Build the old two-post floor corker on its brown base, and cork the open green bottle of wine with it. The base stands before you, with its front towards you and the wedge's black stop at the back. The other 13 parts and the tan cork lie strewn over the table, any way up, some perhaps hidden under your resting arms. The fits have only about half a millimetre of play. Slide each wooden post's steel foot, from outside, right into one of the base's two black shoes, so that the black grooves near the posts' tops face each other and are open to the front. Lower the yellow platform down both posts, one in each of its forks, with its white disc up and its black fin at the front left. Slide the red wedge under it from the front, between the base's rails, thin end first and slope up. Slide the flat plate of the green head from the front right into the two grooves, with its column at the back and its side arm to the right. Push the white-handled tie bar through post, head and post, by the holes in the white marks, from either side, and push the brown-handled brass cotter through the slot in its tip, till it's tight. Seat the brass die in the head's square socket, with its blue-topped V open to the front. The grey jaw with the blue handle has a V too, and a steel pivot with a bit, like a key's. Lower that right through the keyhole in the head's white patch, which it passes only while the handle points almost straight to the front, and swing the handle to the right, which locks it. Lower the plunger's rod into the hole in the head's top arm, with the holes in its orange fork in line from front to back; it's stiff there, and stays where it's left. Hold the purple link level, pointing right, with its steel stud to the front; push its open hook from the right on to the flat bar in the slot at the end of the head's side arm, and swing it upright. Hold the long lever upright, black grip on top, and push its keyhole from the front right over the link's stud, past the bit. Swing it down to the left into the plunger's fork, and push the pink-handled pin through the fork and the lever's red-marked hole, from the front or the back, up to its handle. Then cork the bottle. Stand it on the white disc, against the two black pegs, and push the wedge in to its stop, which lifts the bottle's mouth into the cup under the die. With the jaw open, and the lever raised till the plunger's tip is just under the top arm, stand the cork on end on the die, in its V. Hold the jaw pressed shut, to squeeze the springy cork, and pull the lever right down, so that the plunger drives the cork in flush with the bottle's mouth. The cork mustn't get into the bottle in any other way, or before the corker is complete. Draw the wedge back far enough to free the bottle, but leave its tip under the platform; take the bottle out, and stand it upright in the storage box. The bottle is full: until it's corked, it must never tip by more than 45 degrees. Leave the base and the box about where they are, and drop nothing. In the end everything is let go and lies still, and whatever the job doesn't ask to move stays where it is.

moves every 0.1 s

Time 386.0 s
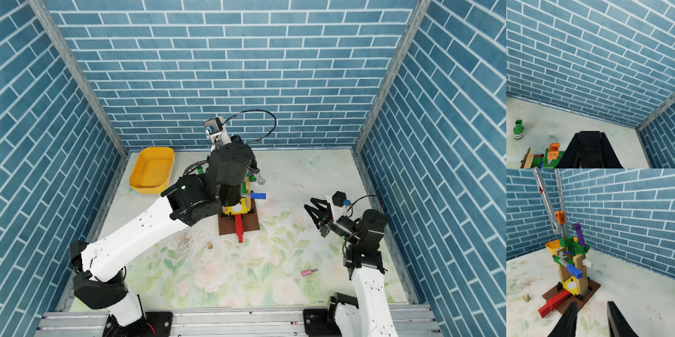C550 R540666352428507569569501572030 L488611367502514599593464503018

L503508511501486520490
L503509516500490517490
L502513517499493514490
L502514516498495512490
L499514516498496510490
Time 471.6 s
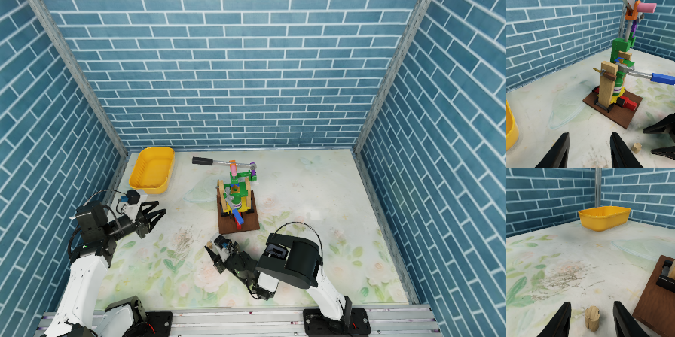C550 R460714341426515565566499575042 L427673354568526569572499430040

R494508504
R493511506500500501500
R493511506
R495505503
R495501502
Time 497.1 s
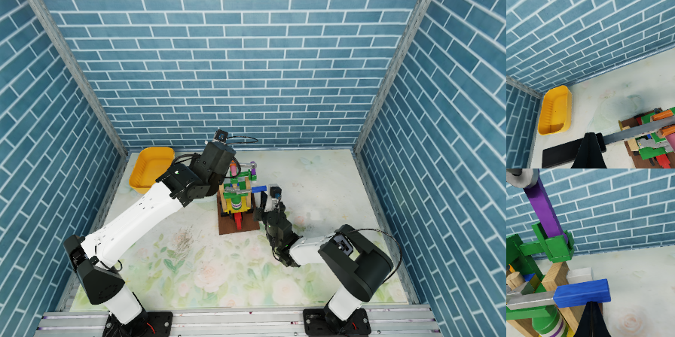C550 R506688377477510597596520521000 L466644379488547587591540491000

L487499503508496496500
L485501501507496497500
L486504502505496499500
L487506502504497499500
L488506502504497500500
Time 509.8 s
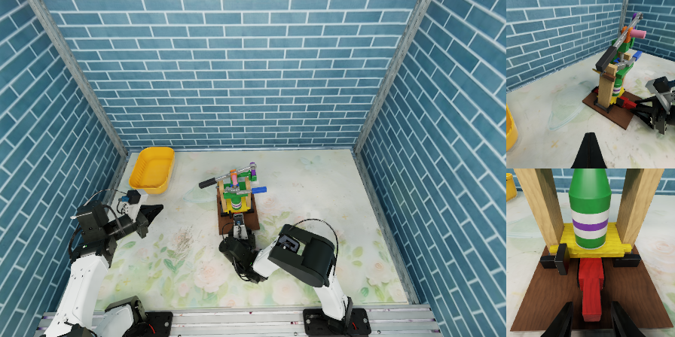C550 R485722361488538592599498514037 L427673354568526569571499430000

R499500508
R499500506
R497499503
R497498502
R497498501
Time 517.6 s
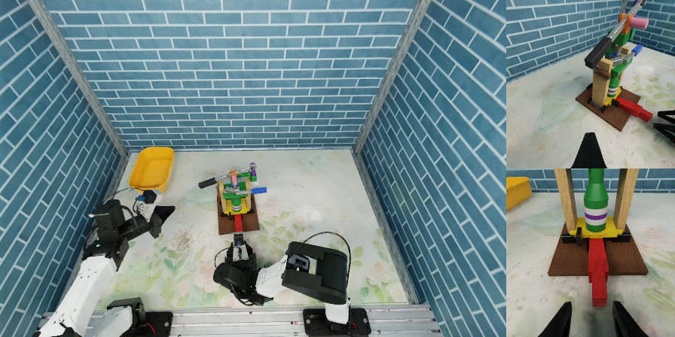C550 R485717341485538591599500516041 L436678356566532568573498431000

R513484476499500496500 L501502525500475503500
R521481488497496495500 L498499525502473501540
R528479498495491493500 L500498524503473500540
R525482500495489493500 L500498521503476500531
R523481504494483493500 L505499520503476499506
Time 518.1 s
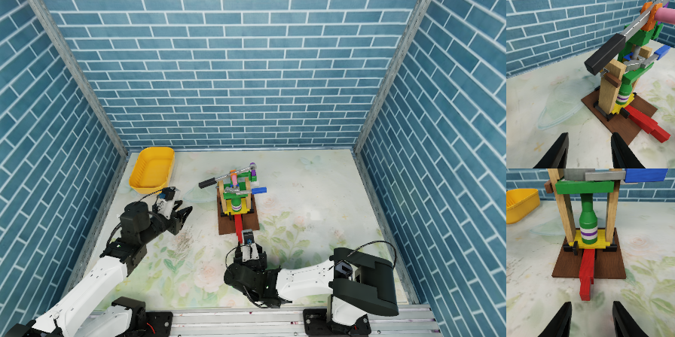C550 R492704337479539590598502522041 L444681360550535579585499447042

R521487505494477492500 L508499520503474499500
R527489509494475492500 L514500517504474498500
R524486510496475495500 L515499515504473498500
R512493505497477495500 L504493516506475497500
R511496503497477495500 L506491515507473496500
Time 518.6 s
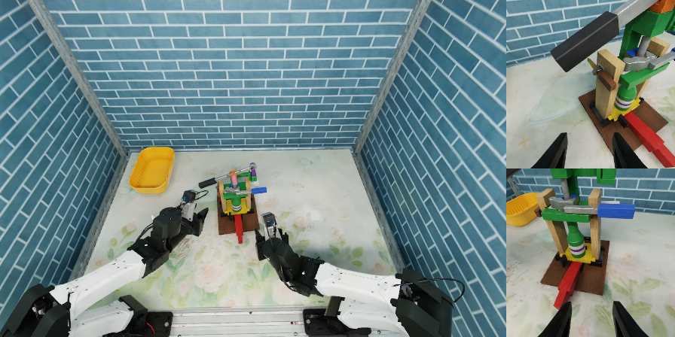C550 R505694345465541584593503538041 L455688362534539586593501463044

R513496504498476496500 L513487515508472495500
R518492506499476498500 L523488512509470495500
R517489503500476500500 L527490508510470494500
R504497496499478499500 L511487508510473494500
R500499492499478499500 L509489506510474495500
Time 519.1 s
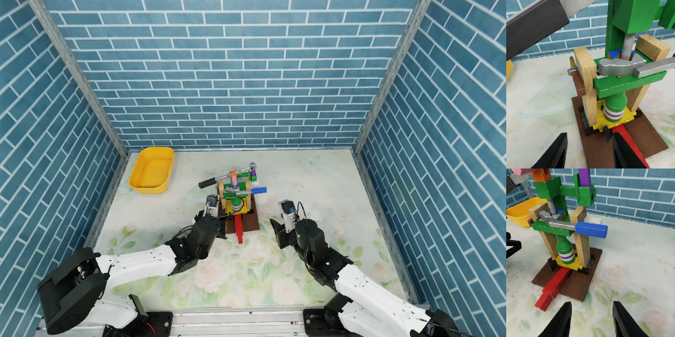C550 R517688351453539579587503550041 L469692363514536592599503483044

R500497493500479499500 L514490504510476495500
R506492496502482501500 L520493503510478496500
R509486498503484502500 L526499502510481497500
R509481498504483503500 L524500506511480497500
R508480499505484503500 L522500508511481497500
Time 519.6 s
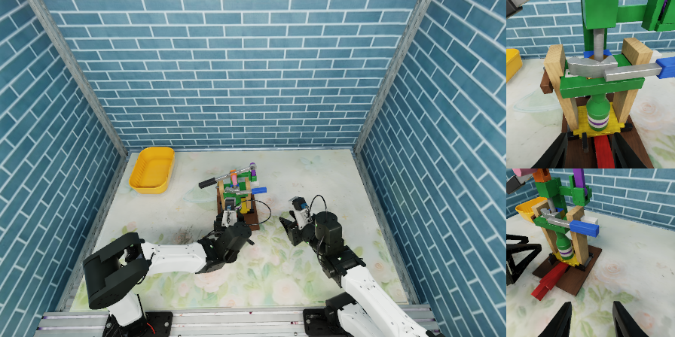C550 R526686353446539574582503558041 L482695364499529596600503500044

R510476499506484503500 L513500517509485497500
R509477498506484503500 L502499523507488497500
R509478498506485503500 L497498526506490498500
R505481496505485503500 L494495521505491499500
R502485495504486503500 L495493512505493500500
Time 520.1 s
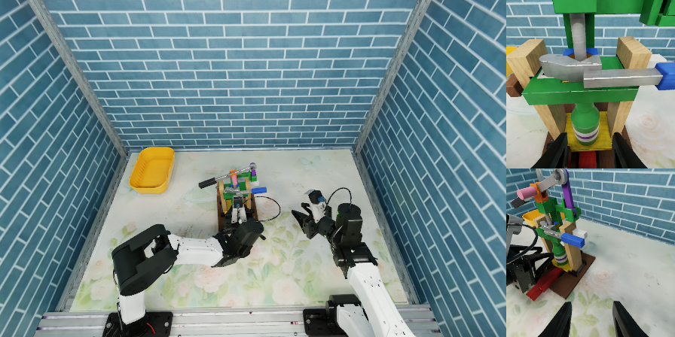C550 R535679355440533573578502563041 L486698370492525596600500508044

R500486495504487502500 L495492505504495500500
R499487495504489502500 L495493504504495501500
R498488495503490502500 L495494503503495501500
R499489495503491502500 L494495503503495502500
R500490496502492502500 L495496503502496502500
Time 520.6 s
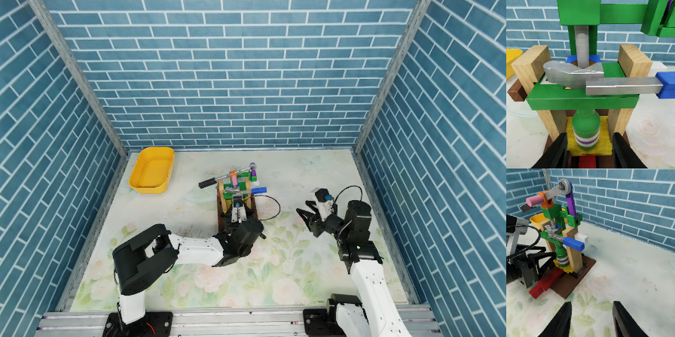C550 R538676355436530571574501567041 L485697371490523597599500510044

R500490497502492502500 L497497502501497501500
R499491497502492502500 L498498502
R497493497502493502500 L498500501
R495494496502493502500 L498502500
R494495496502494502500 L499503500
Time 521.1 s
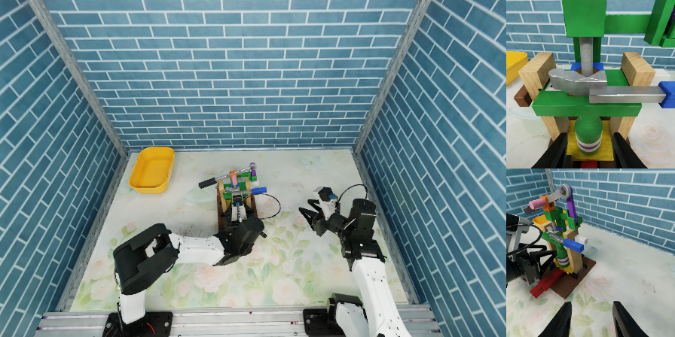C550 R539675355434529570573501568041 L485696371488521597599500513044

R495495497502494502500 L499503499
R495495497501495502500 L500503499
R496495497501495502500 L500502499
R496496498502496501500
R497496499501497501500
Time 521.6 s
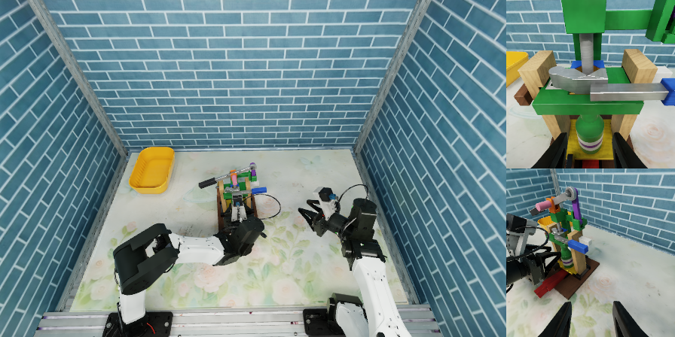C550 R538674354431528567570502571041 L485696371487522597599501513044

R498497500
R499497501
R500498501
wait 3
L500502508
L500503515500502500500
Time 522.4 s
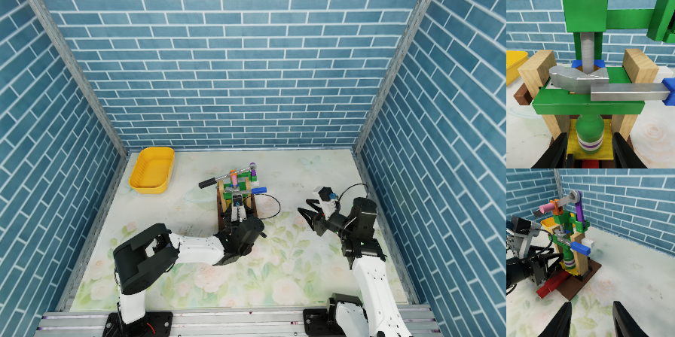C550 R538673354430527566569502572041 L484697372487522597599501513044

L500503518
L501501517
L504498514
L506496513502502499500
L505495513
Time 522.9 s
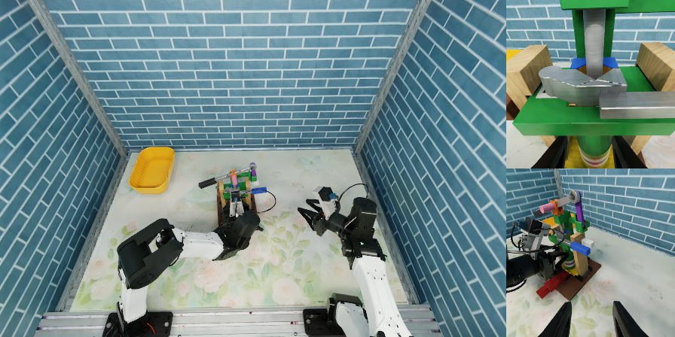C550 R538673354430527566569502572041 L482699377487523596599502513044

L505495510
L504495509
L503496510
L503496510
L503496508
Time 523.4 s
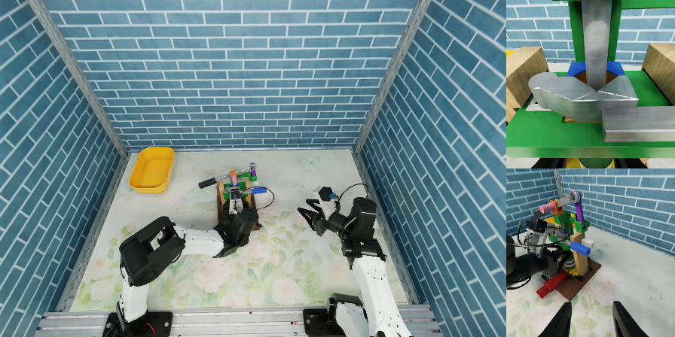C550 R538673354430527566569502572041 L482700380487523596599502513044

L505494505
L506494504
L505494503
L505494503
L504495503
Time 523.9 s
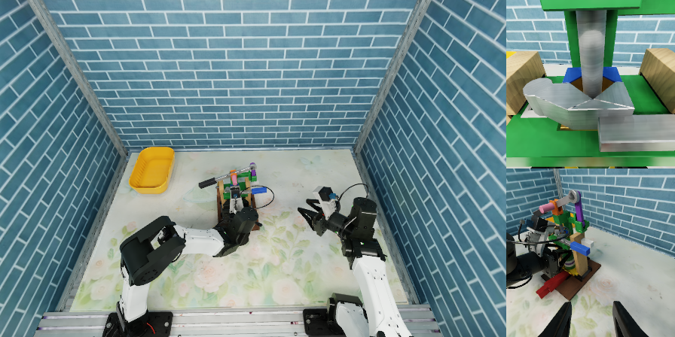C550 R538673354430527566569502572041 L483699381488522597599501512044

L503497502
L501499501
hold
hold
L499501500500499500460
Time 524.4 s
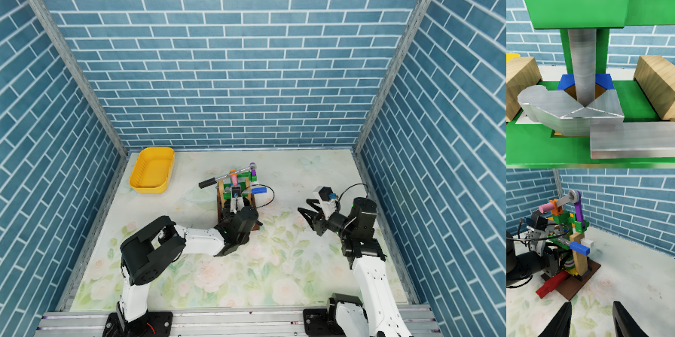C550 R538673354430527567570502572041 L483698381488521597599501512034

L499501500500499500460
L499501500500499500477
L499501500500499500478
L499501500500499500478
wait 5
L500500496
L502500492
L503500488
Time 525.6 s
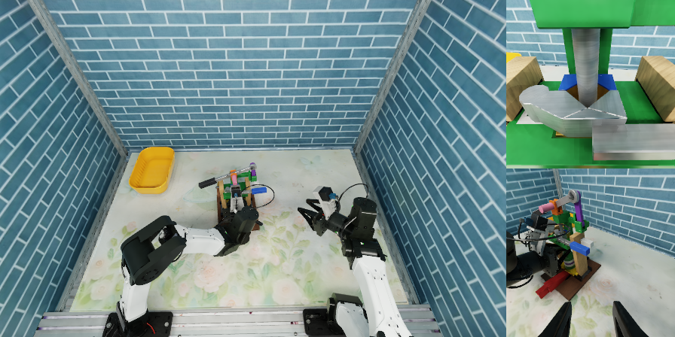C550 R538673354430527567570502572041 L483698381487521597599500513023

L501500484
L502500481499499501490
L502500479
L501500478
L501501477
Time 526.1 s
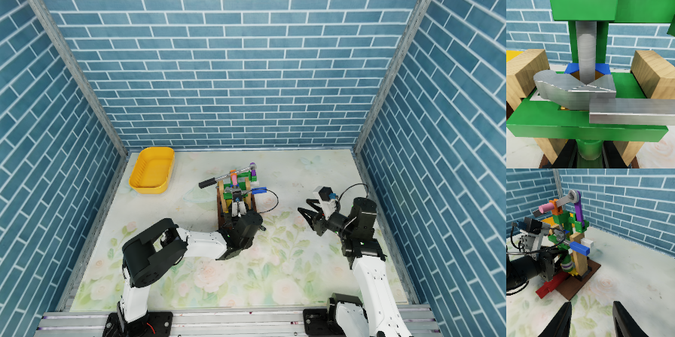C550 R538673354430527567570502572041 L484698377485520597599499516023

L500500476498502502490
L500500477497502503490
L499500480497502503490
L500496481498502502490
L501492480499502501490
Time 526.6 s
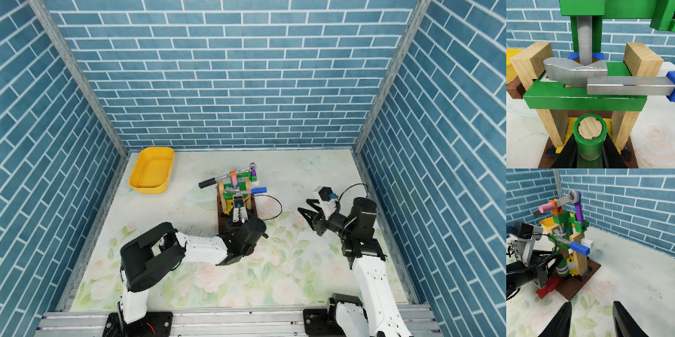C550 R538673354430527567570502572041 L485698372485521597599500515023

L501492483499502501490
L499492487
L497491492
L496490494
L497490494
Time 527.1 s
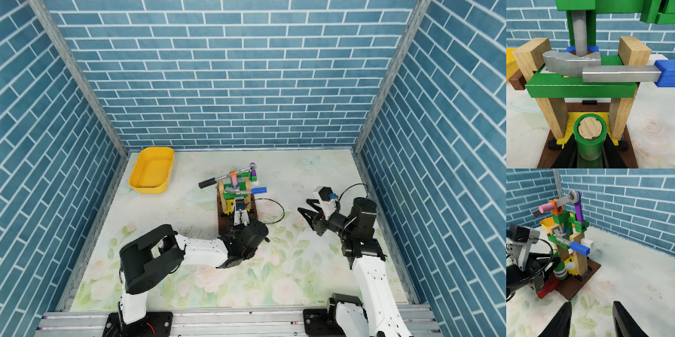C550 R538673354430527567570502572041 L486699369486522597599502514023

L497490494
L498491495
L499491497
L500494499
L500497500
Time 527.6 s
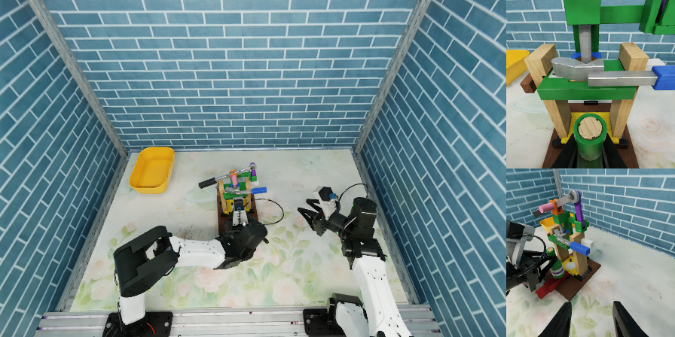C550 R538673354430527567570502572041 L486697368487522597599501513023

hold
hold
L500493490500500500490
L499487480499499501490
L488479472497498502490
L475475471495496503490
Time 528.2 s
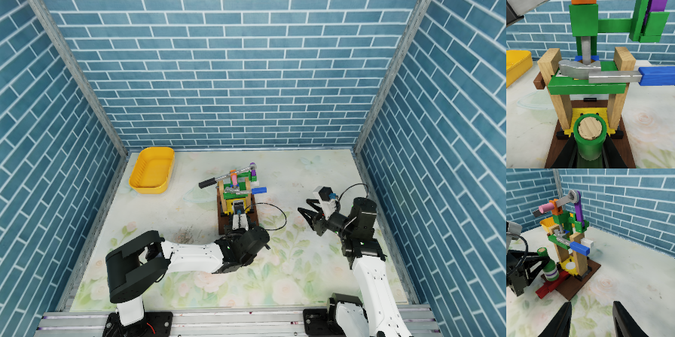C550 R538673354430527567570502572041 L486692361488523597599501512023

L458469477494494504490
L447468480493493506490
L446475491493494506490
L448483502492495506490
L453492511492496506490
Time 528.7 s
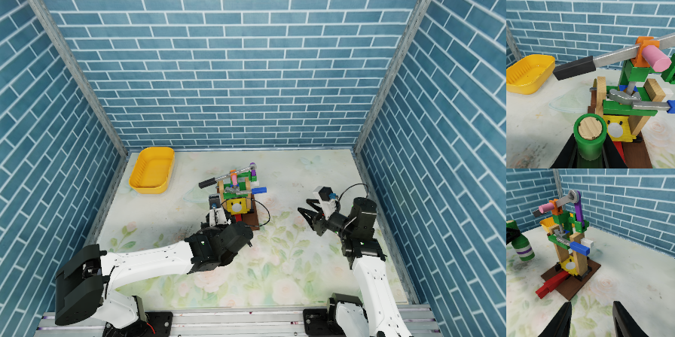C550 R538673354431527567570502572041 L468676356482527595598498519023

L459497516492498505490
L464498518492500505490
L465496521493501504490
L479498516494502503490
L481497518496503502490
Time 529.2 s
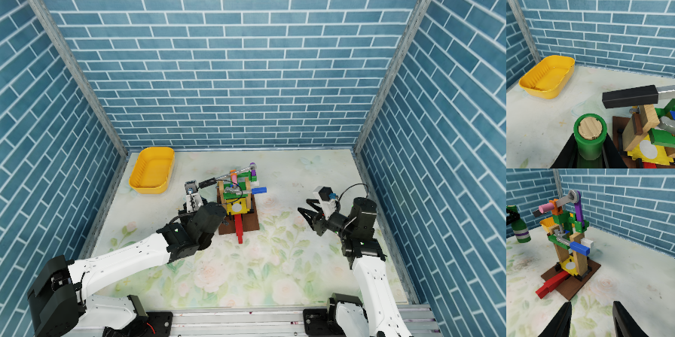C550 R538673354431527567570502572041 L452672363476532592597501525023

L481496521497504501490
L479494524497504500490
L476491529499504499490
L479489531500506499490
L482490532501508499490
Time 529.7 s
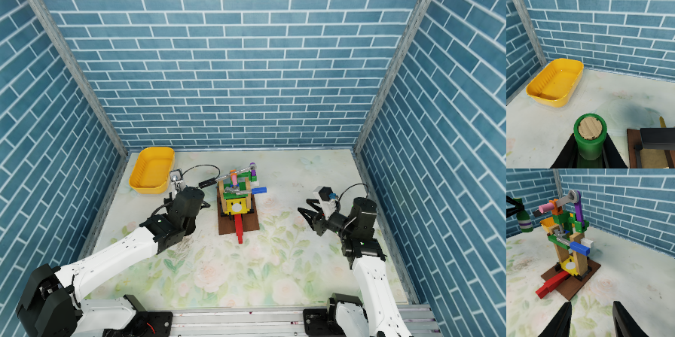C550 R538673354431527567570502572041 L439670372474535590596501527023

L482491534502508500490
L484491536503509499490
L483490539503509499490
L491493532503509499490
L494495535503510500490
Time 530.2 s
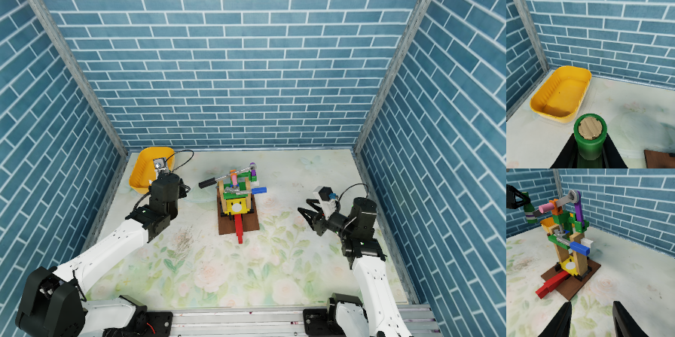C550 R538673354431527567570502572041 L427669382476535591597500526023

L494493540504511499490
L488491546505510499490
L491488540506509499490
L492485539507510499490
L490484540508511499490
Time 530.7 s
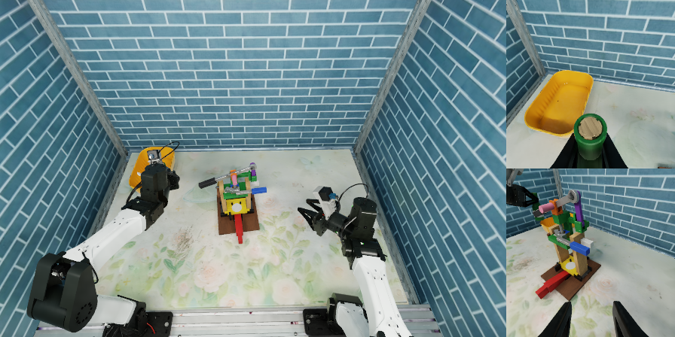C550 R538673354431527567570502572041 L419671393480535591598500522023

L483484545509510499490
L486485538508509499490
L486483534509509500490
L483480533509509501490
L474478536510508502490
